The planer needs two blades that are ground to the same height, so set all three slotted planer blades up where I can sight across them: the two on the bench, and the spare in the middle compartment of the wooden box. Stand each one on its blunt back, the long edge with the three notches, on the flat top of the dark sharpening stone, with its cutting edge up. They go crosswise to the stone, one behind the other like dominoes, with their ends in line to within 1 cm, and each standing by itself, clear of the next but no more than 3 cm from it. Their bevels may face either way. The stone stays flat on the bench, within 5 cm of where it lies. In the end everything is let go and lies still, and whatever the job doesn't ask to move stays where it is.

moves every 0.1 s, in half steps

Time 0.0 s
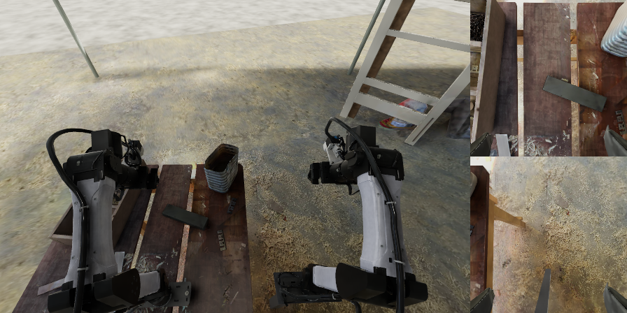C549 R572638344496589546600503504092 L421639339500589546600498503092

R486510502498502499460
R473520504497504501460
R454534505497508501470
R444540504498512499487
R458526498498512499494
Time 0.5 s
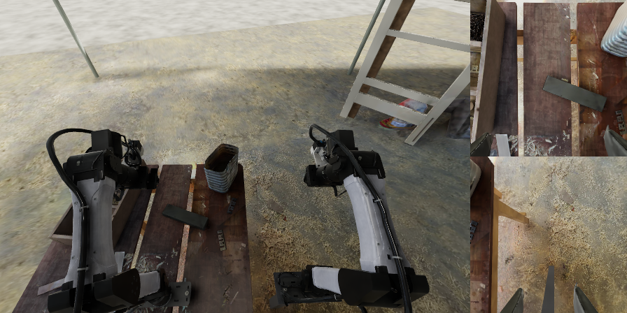C549 R563645345495591542600503506041 L421639339500589546600498503092

R460524499498516499500
R454528505501518498500
R445536505500518500500
R445540505498520499500
R444542507498522499500
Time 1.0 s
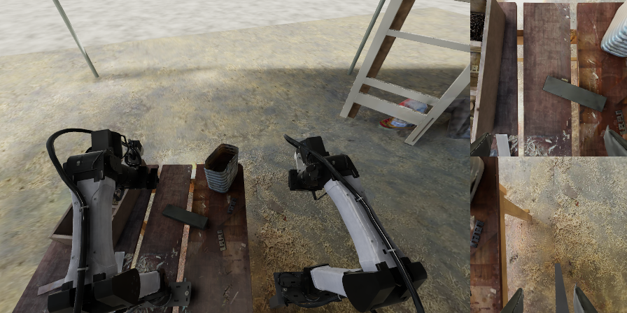C549 R551653346497592540600503501041 L421639339500589546600498503092

R446544508498522499500
R445550510496522500500
R443550511496522500500
R443548511496520498500
R443548511496520498500
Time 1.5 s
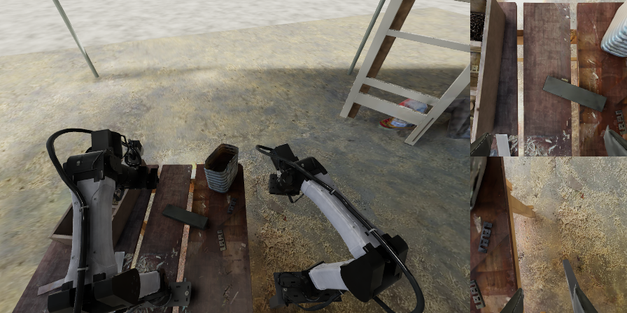C549 R537664347499593536600503494041 L421639339500589546600498503092

R443548511496520498500
R443546511496520498500
R441548510496520498500
R438548510498520499500
R439544513500518500500
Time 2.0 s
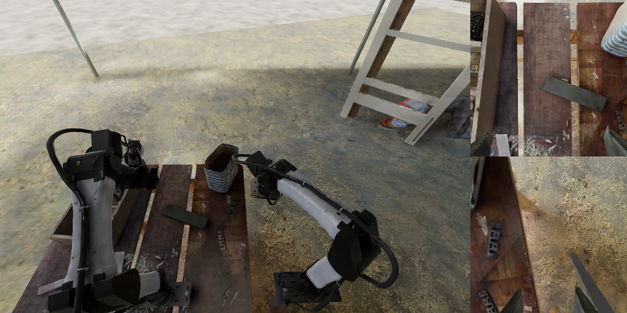C549 R524675348503595530599501487040 L421639339500589546600498503092

R439544513500518500500
R435542516500518500500
R432536518502516501500
R427530523505516503500
R423528525505516503500
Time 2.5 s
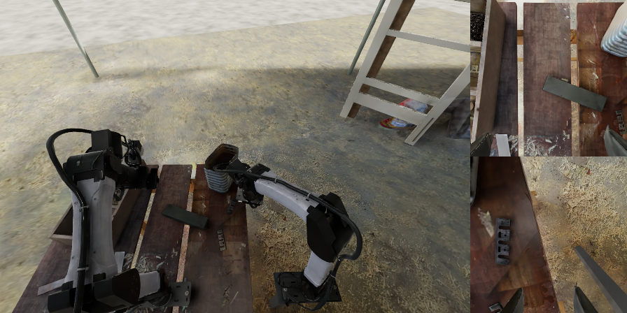C549 R512687348507597524598498480040 L421639339500589546600498503092

R426528525505516503500
R424532524505516503500
R427534523505516503500
R427530523504514505500
R450516519505512503500
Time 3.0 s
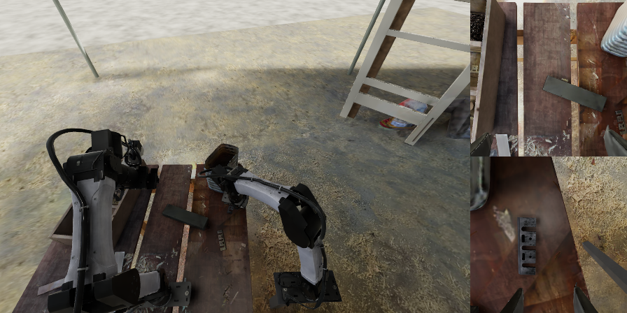C549 R500697349509598520596496473040 L421639339500589546600498503092

R461516518507508504500
R468518517509506505500
R469522516507506504500
R476524508504504500500
R480520508
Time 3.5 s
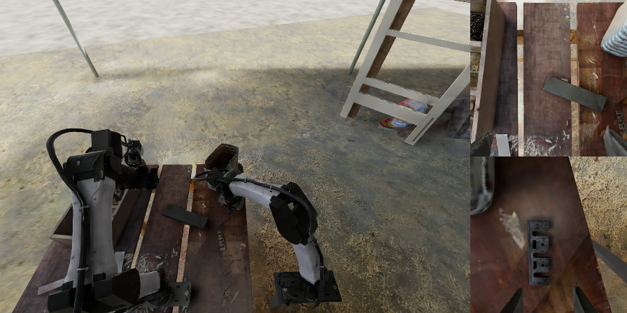C549 R496703351509597520595498470040 L421639339500589546600498503092

R482516509
R486516509
R488518505
R493520501
R496524498
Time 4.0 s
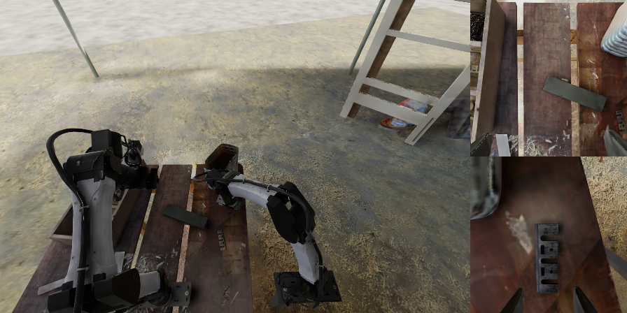C549 R494705352507597522595500470040 L421639339500589546600498503092

R499522497
R499516497
R496512498
R496508500
R496508500
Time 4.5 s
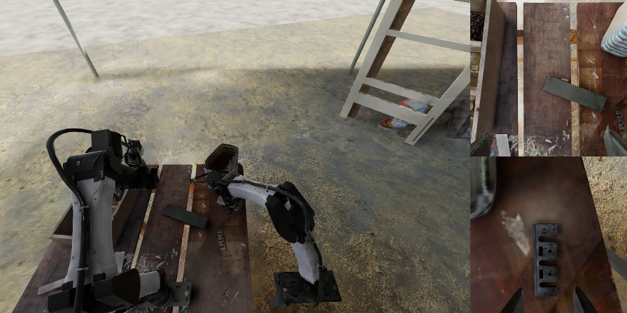C549 R494706352507597522595499470040 L421639339500589546600498503092

R496508500
R497506501
hold
hold
hold
